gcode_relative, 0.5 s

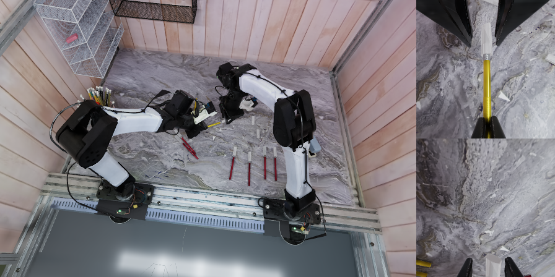R 326 -40 69, -8 12 -99, -89 -47 2, 27. L 276 46 72, 33 -60 -73, -88 -47 -1, 7. Camera -192 -1 850, 47 3 -88, 11 -99 2

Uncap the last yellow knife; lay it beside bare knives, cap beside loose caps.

T1 G91 G1 X6.7 Y-14.0 Z0.5 A-1.0 B-0.6 C0.1 S0.0
T2 G91 G1 X-2.8 Y6.2 Z-0.4 A0.3 B0.3 C0.0 S0.0
